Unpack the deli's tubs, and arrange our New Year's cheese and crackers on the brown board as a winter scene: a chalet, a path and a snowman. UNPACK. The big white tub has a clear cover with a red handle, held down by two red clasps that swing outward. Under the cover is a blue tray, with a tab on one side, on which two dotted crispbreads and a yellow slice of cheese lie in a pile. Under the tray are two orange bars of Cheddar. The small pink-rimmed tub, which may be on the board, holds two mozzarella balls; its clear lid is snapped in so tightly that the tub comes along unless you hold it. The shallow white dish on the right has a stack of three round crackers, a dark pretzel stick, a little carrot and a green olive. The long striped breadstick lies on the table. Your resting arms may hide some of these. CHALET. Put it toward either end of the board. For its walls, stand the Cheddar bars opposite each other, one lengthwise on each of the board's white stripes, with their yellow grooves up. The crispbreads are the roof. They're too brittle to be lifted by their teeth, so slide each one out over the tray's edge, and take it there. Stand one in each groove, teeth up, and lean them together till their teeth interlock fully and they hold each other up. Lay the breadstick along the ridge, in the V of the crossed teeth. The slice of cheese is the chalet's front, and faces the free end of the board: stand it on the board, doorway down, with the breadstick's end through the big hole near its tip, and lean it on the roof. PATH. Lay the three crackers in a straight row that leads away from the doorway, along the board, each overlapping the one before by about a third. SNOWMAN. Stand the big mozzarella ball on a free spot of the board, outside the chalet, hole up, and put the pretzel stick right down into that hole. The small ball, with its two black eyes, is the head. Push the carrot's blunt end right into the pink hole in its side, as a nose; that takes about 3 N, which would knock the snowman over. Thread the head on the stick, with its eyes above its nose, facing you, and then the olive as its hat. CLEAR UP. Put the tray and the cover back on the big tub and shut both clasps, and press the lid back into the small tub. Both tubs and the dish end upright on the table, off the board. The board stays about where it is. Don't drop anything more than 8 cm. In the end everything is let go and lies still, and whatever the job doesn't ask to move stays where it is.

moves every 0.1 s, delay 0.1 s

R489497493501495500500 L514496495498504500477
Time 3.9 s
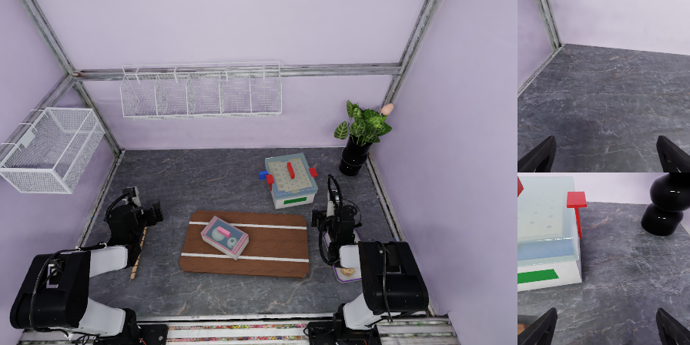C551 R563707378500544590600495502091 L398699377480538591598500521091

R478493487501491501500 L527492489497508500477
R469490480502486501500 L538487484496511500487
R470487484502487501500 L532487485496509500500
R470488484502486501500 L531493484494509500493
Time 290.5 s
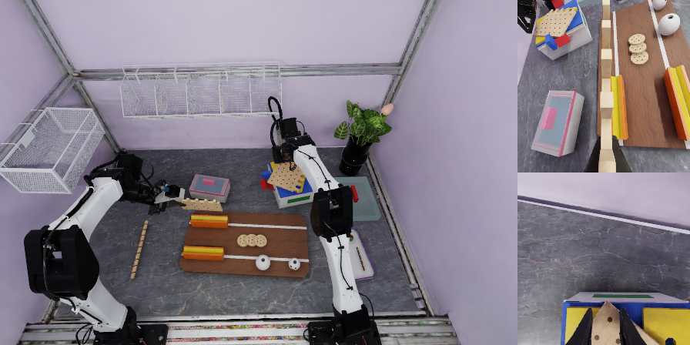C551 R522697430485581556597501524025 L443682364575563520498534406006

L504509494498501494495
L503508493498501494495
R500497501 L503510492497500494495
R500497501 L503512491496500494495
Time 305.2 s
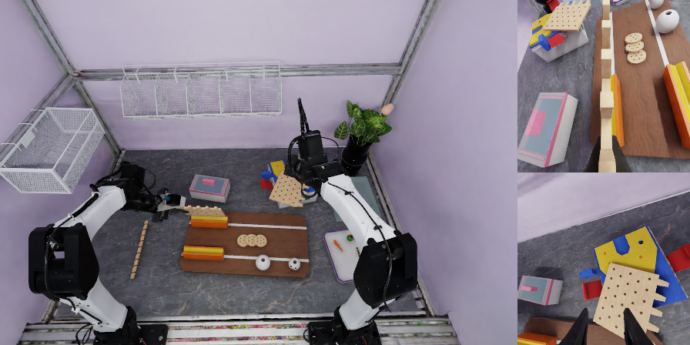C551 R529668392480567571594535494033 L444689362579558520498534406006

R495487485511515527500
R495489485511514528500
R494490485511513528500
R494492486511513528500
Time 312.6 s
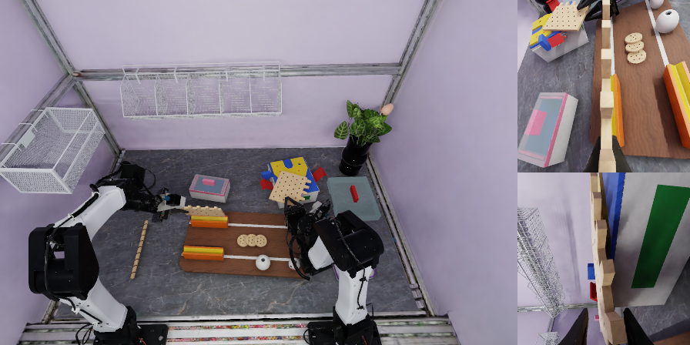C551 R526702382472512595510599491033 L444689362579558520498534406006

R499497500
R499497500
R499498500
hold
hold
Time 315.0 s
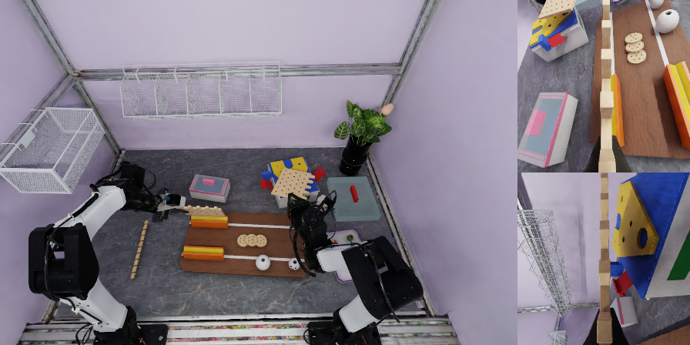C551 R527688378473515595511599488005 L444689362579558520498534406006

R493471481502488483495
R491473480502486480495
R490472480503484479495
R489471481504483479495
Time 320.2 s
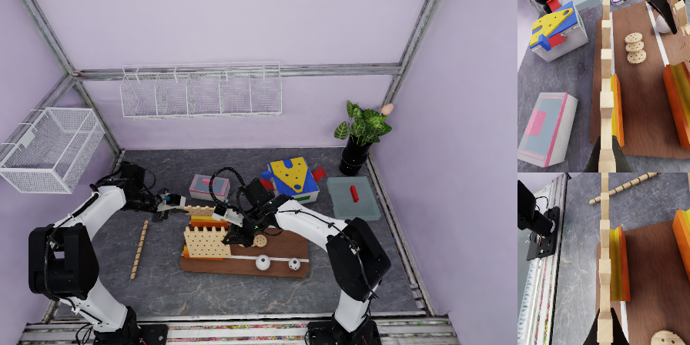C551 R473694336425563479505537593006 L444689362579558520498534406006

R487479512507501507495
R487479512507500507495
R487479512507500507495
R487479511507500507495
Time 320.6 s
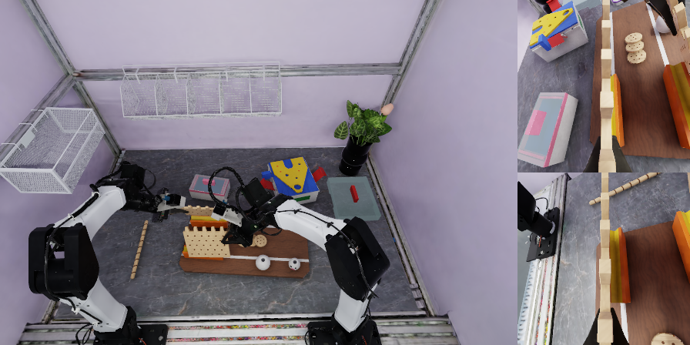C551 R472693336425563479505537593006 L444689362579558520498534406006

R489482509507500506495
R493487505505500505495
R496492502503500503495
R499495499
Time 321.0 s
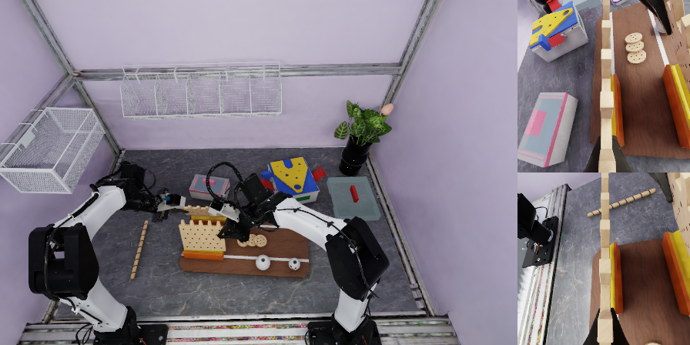C551 R469690339422560483504532595006 L444689362579558520498534406006

R500496498
R501497497
R501497498
R501497498
R502497498
R501498498
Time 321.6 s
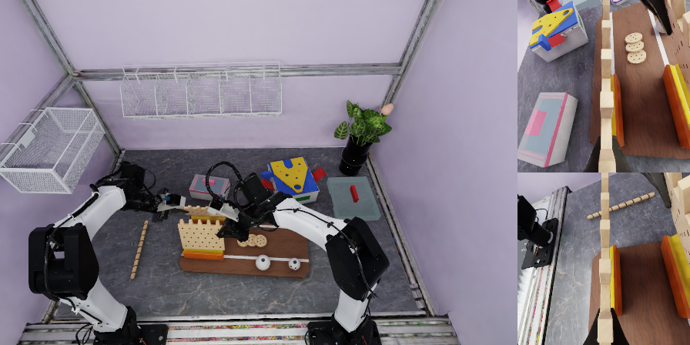C551 R468689339421560483504532595006 L444689362579558520498534406006

R501500498
R501502498
R501503499
R501503499
R501503499
R501503499
R501503499
R501503499
R501502499
R501506500498500500495 L501504499
R501510501 L501508499501500500495
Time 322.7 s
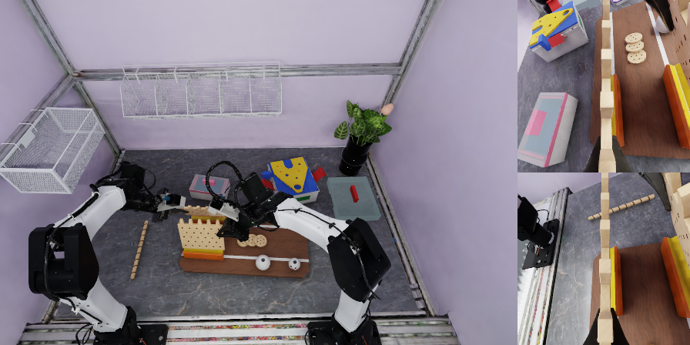C551 R469688339421559484504531595006 L444689363579558520498535406006

R501513502496500500495 L501512498502500500495
R500514503496500501495 L501513498
R499512504497500501495 L501509499
R499513504496500501495 L501506500503500499495
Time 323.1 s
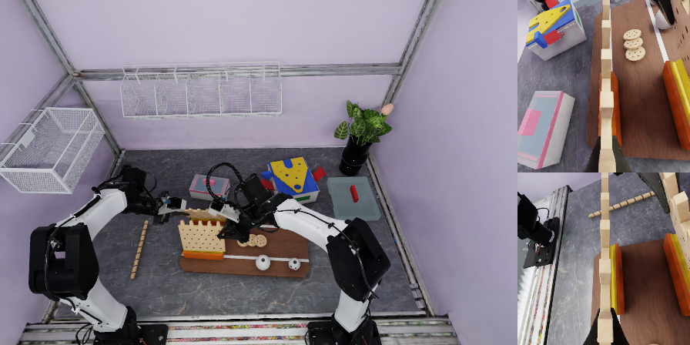C551 R469690338422560482504533594006 L444692362579558520498535406006

R499513505495500501495 L501507499504500499495
R499513505495500502495 L501507498504500499495
R499513506494500502495 L501505499505500499495
R499511506494500502495 L501502499506500499495
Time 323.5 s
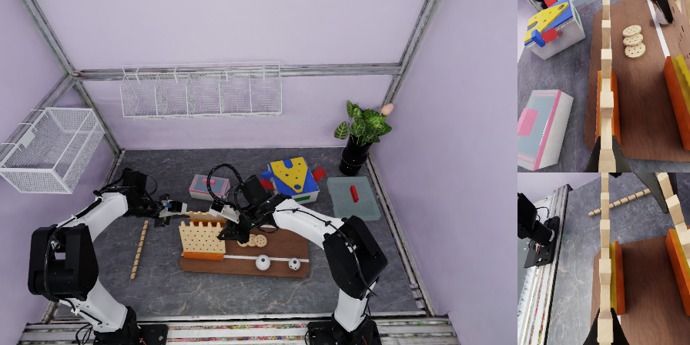C551 R469692339422559481504536593006 L444695361579558522498537407006

R499510506493500502495 L501502499506500499495
R499508507493500502495 L500502498506500499495
R499506507493500502495 L500502498506500499495
R498505506495500501495 L500502499504500499495
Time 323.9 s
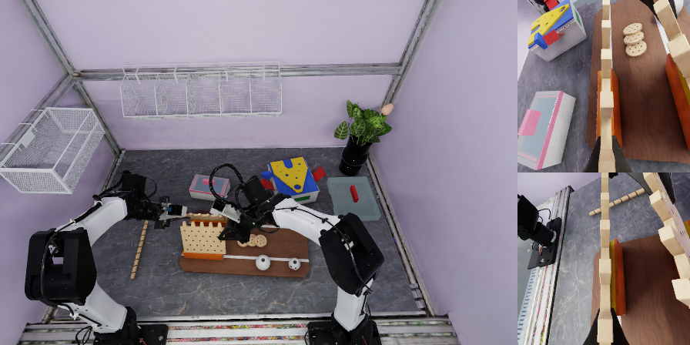C551 R469694339421557478503540592006 L444695361579556525498542409006

R498505505496500500495 L500502500503500499495
R499504504497500500495
R499504504
R499504504
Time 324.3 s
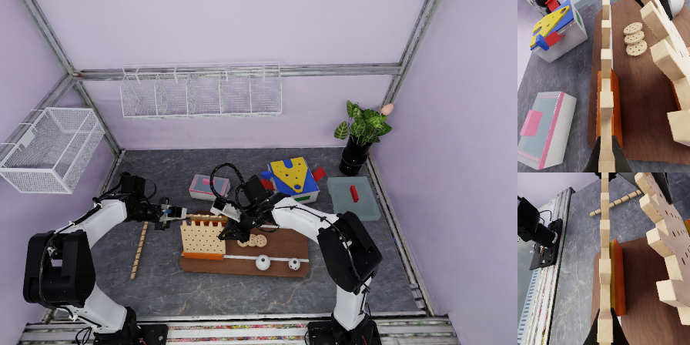C551 R469694340421556477503542591006 L444695360579555526499544410006

R499504504
R500503502
R501502501
hold
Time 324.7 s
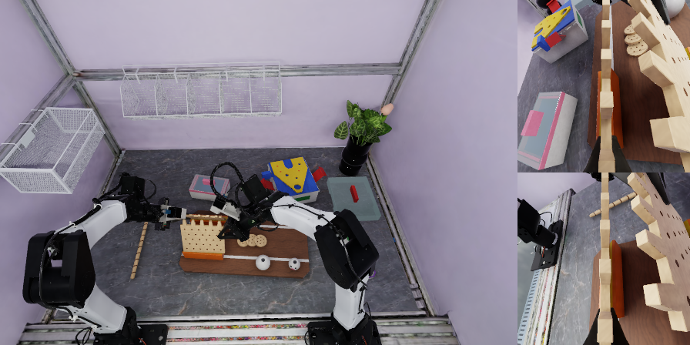C551 R468695341420555476503543590006 L444695361579555527499545411006

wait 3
R500501500498500500495 L500501498500500500495
R500501501 L500501498502500500495
R500502501496500500495 L500502498
R500502501496500500495 L500501499504500500495
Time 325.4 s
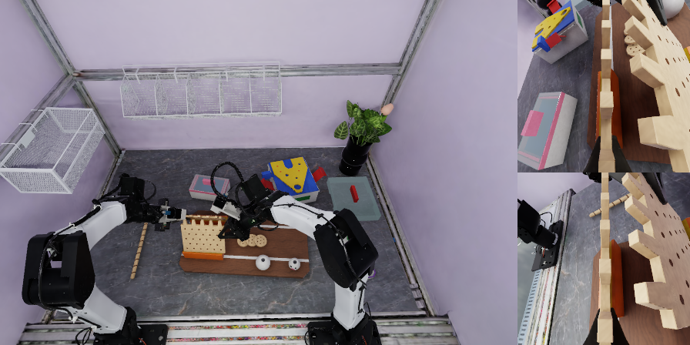C551 R469695341420555475503545589006 L444695360580554527499546411006

R500501501495500500495 L500501498504500500495
R500501501496500500495 L500501498505500500495
R501501501495500500495 L500501499504500500495
R501501501496500500495 L500501499504500500495
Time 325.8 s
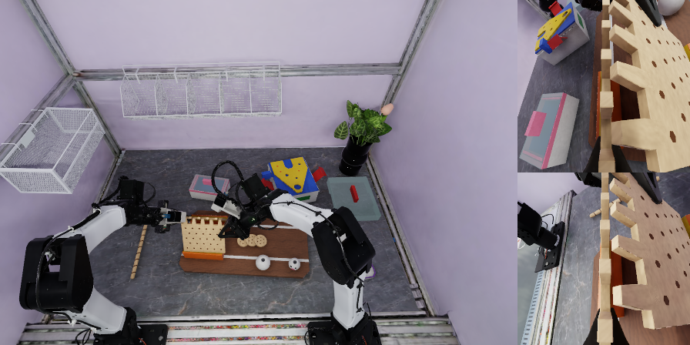C551 R469695342420554473503548587006 L444696360580553530499550414006

R501501501495500500495 L500501499504500500495
R500501501495500501495 L500501498504500500495
R500501501495500501495 L500501498504500500495
R500501500496500501495 L500501498504500500495
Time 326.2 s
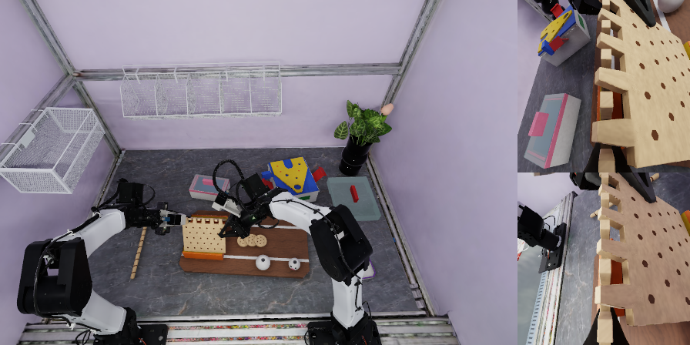C551 R469696342420553471504552585006 L444696359580551532499554416006

R500500500496500501495 L499501498504500500495
R500500501496500501495 L499501498504500500495
R500500500496499500495
hold
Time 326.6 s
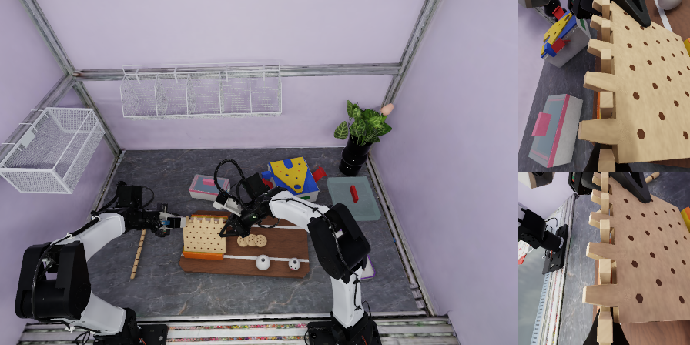C551 R469696343420551469503556583006 L444696358580550534499558418006

hold
hold
hold
R500499501501500501531 L500500500500500500530
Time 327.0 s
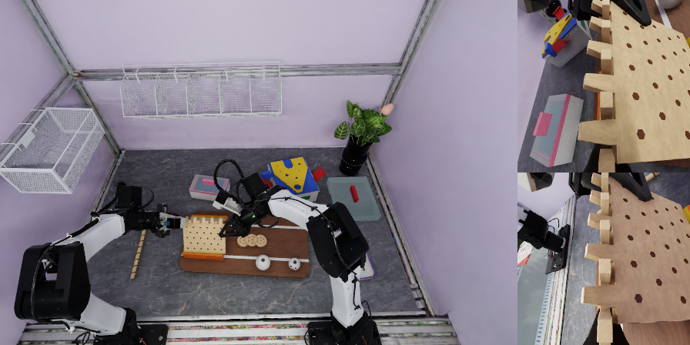C551 R469696343420551467504558582006 L444696358580549535499558419006

R500499501501500501531 L500500500500500500530
R500499501501500501522 L500500500500500500522
hold
hold
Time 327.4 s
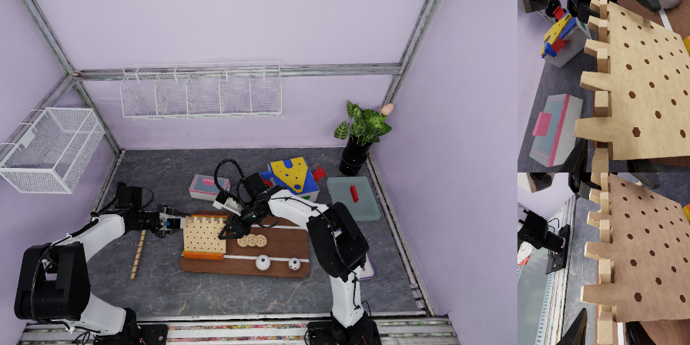C551 R469696343420551468504558582035 L444696358580550535499558419034

hold
hold
hold
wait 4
R506496501 L496495498
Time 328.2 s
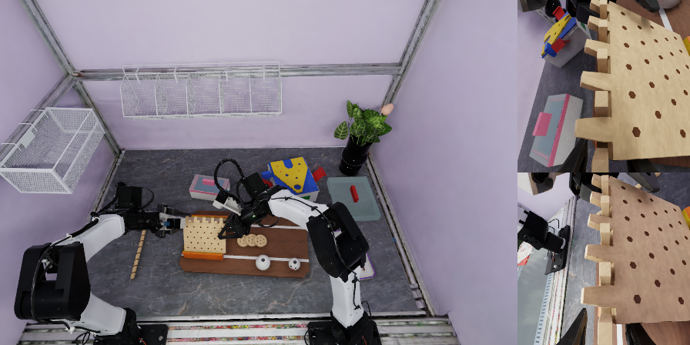C551 R469696343420551468503557582035 L444696358580550535499558419034

R511491503 L491491496
R516486504 L487487495
R518480505 L487484494
R516471504 L487481494
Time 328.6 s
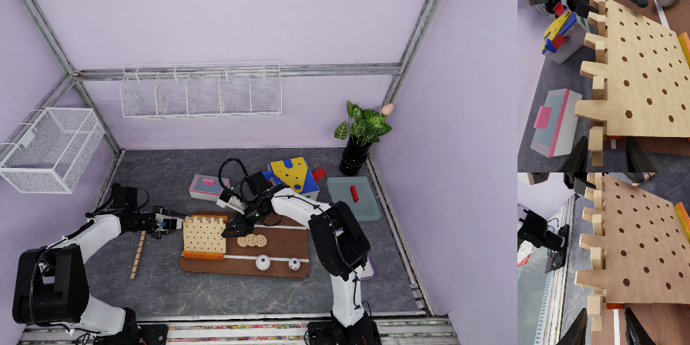C551 R472696345420551468504558581035 L440695357578551536500558418034

R515464503 L487482492
R515455501 L484484492
R515447499501499500500 L481486491
R512452496 L485489492
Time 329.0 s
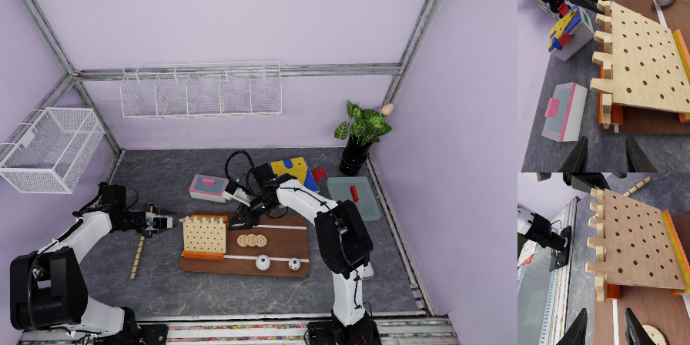C551 R476689348420551469505558582035 L434691356578551537500559419034

R518460502501503496487 L486492489496501499500
R524471509501506492487 L487496486491499499500
R530483521501511488477 L488499484486495500500
R534492528503514484484 L489502483482492501500
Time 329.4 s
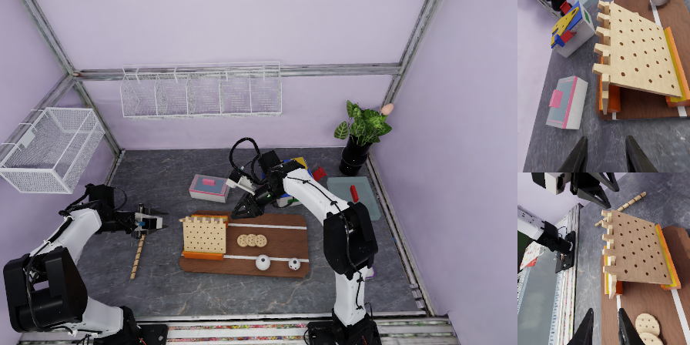C551 R481678352419552472508556582019 L428689354577552538502557418034

R529499523502512485492 L493503485483493502500
R529503524502514483495 L492503485482491503495
R530504528502515483500 L490503486481489503495
R526504525501514484500 L490502488483489503500
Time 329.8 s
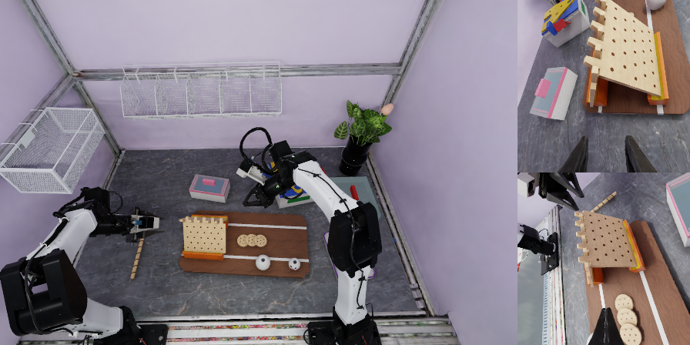C551 R489678361423562484523551583000 L426690350574557535507545411032

R529505529501516484500 L490502489481488504500
R530509531501518483500 L490503489480487504500
R526511527500516485500 L491502491483488504500
R529511530500518485500 L490503491482487504500
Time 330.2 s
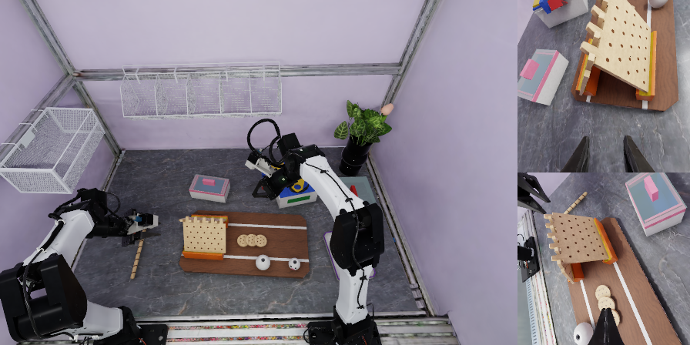C551 R497678369429571497540544580000 L423691347569565533516531406031

R530509534501519484500 L490503492481486505500
R526506531502517486500 L491502493484487504500
R528506534502519486500 L490502494483486505500
R531507535502520486500 L490502493483485505500
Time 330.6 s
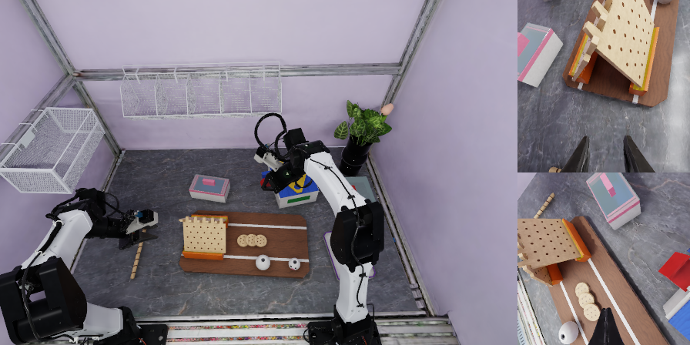C551 R503680377437577506554538575000 L421692345564571531525519405031

R526506531502518488500 L491502495485487505500
R529506534503520487500 L491502495485485505500
R531505536504521486500 L491502495484484506500
R526503532504518488500 L492500496486486506500
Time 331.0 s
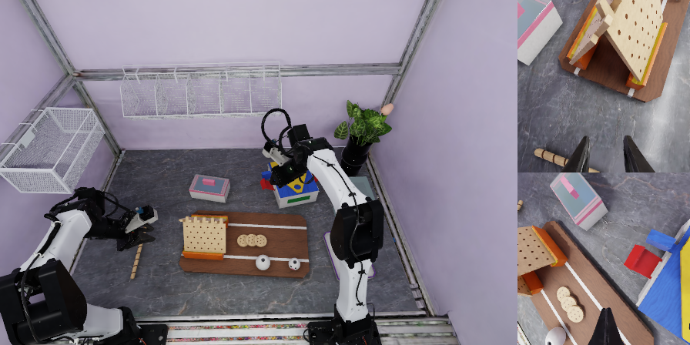C551 R511682386448584517570530565000 L418694343556578528538506408031

R530503536505520488500 L492500497486485506500
R533504538505522488500 L491501497485483507500
R528503533505519489500 L493501497487486506500
R530502535506521489500 L492501498487484506500
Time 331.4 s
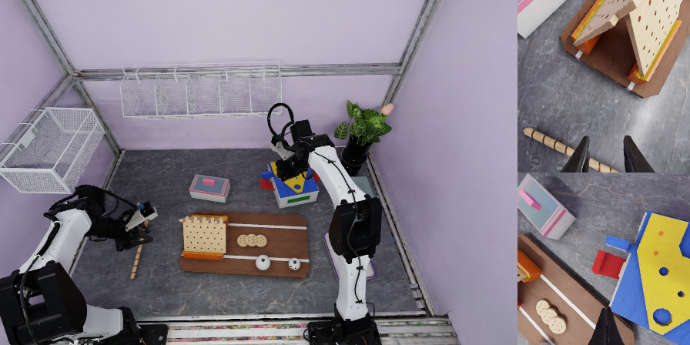C551 R517683393458587526580522556000 L416694342550583526549497413031

R532501537506523488500 L491501498487482507500
R527499533506520490500 L492501498489485506500
R530501536507521490500 L491501499489483507500
R532505537506522489500 L490501500488481508500
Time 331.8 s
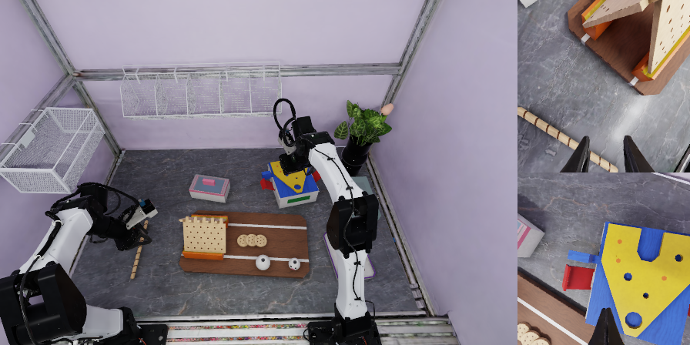C551 R525684403471589536590512541000 L414696341542588522563489423031

R526502532506518491500 L492499501491485507500
R519511533505515493500 L491499502491484508500
R512519532504511494500 L490501501490482508500
R508518530504509496500 L492500501491484507500
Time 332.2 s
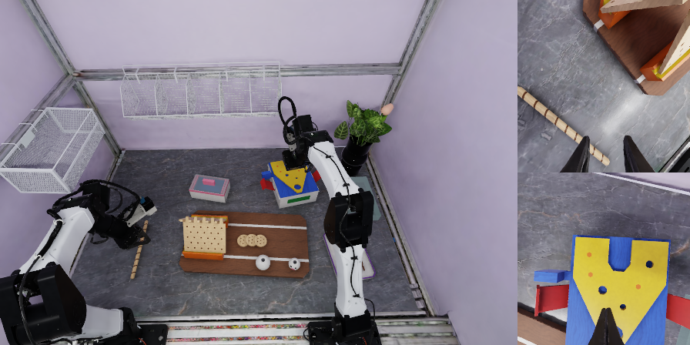C551 R530688411481589541595506530000 L412697341534592519574486435031

R505520531504507496500 L490501502491482508500
R503518532504506497500 L489501503490479509500
R503507528505506497500 L487502506490476511500
R505501519504506497500 L486503507489474511500
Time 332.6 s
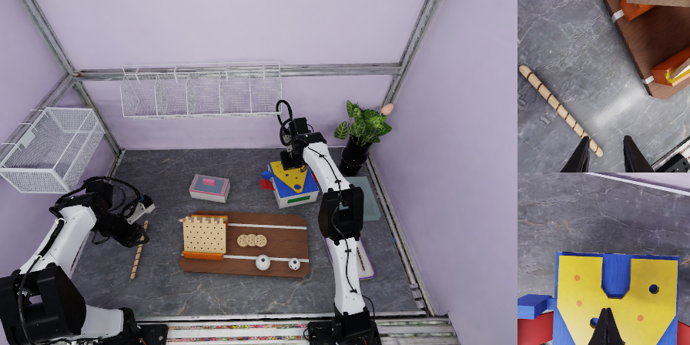C551 R529696418483589542596505528000 L410697341525595517585487449031

R507496509503505497500 L485504509489473512500
R507493507503505497500 L484505511490472512500
R507495506502505497500 L484504513491472513500
R506496505502505497500 L482504515493472513500
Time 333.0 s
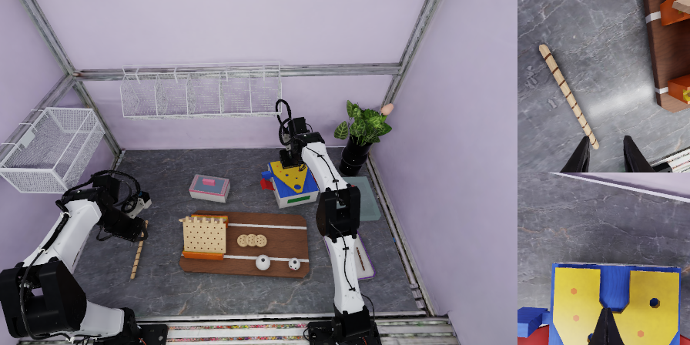C551 R529697421484589543596504527000 L407697343513598512596491472031

R506498504502504498500 L481508514494473513500
R504503501500503498500 L481512512494475512500
R502503500 L481519506496482510500
R501503500 L482523503498489507500
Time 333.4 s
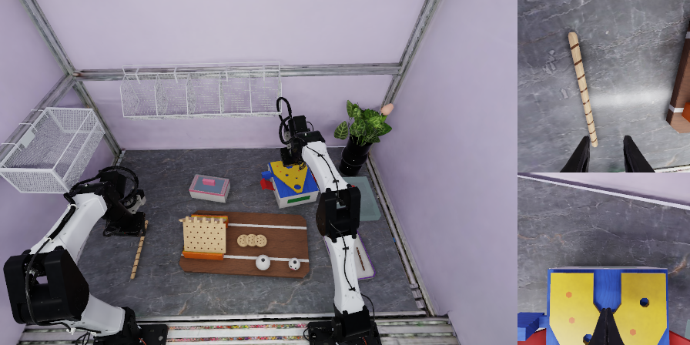C551 R530695422487588546597502524000 L403700345502600507600499495031

R499503500 L484524500500494506500
R499503500 L487521498499496505500
R498503499 L488517500500497504500
R499503500 L489515502501498504500
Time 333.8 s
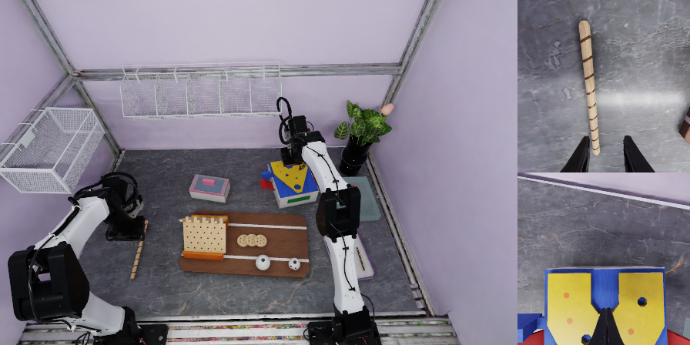C551 R531695422488588546597501523000 L401706344499600505600501501031

R499503500 L489515501500499504500
R499502500 L490514500500499504500
L490512500500500504500
L491513499499500504500
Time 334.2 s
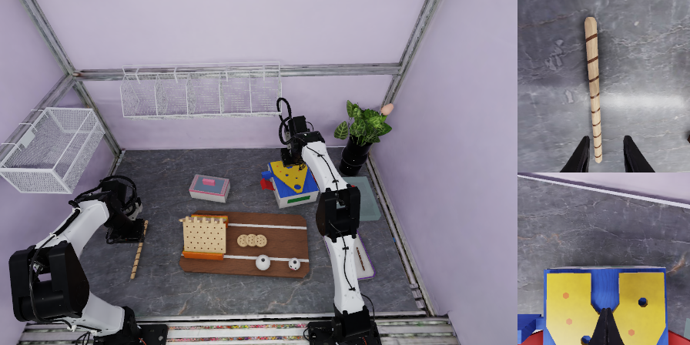C551 R531696422488588546597501523000 L399709343499600506600501503031

L491512499499500503500
L492511499499500503500
L492509500499501503500
L494507500499501503500
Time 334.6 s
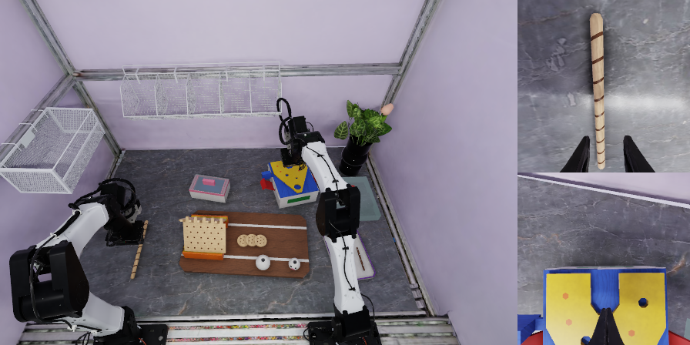C551 R531696422488588546597501523000 L398711343498600507600501504031

L495506500499501503500
L495506499498500503500
L495505499498500503500
L495505499498500503500
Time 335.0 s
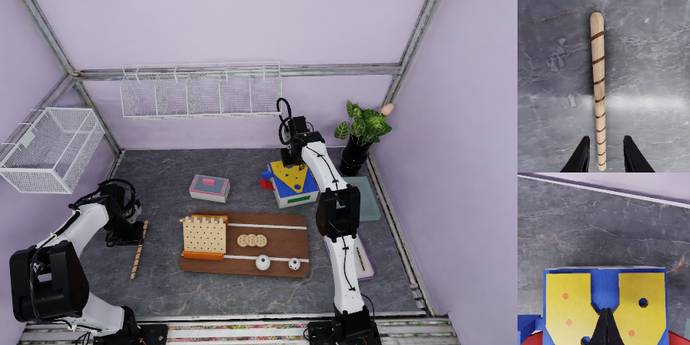C551 R531696422488588546597501523000 L398711343498600507600502503031

L496505499498500503500
L497504499
L498503499
hold
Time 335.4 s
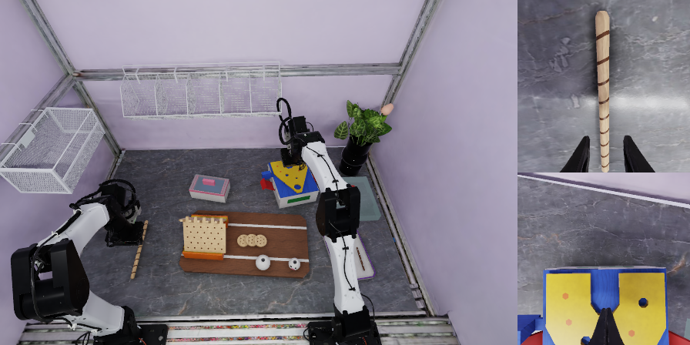C551 R531696422488588546597501523000 L396712343496600506600504503031

hold
hold
hold
R500504500 L501507501500500500494
R500507500 L500513501500500500494
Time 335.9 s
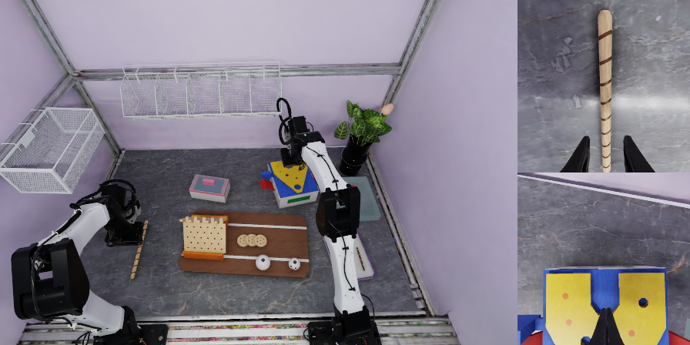C551 R531696422488588546597501523000 L396713343495600506600505503029

R500507500 L500514501
R499504501 L500512503
R499501503 L500509505
R499500502 L499508505
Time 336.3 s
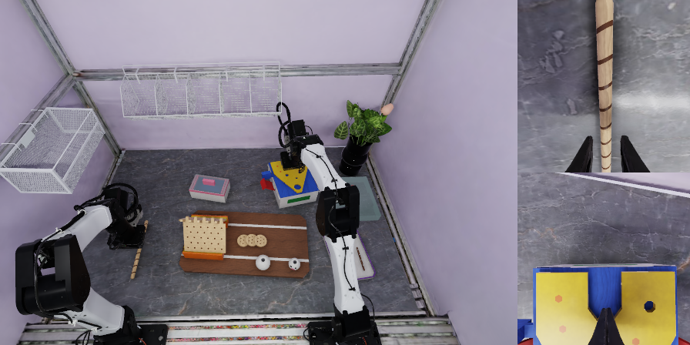C551 R531701421489589544597501523000 L396717342495600504600504503025

R499495503 L499506503
R499496501 L500506503
R500499500 L500506503
R500501499 L500508502
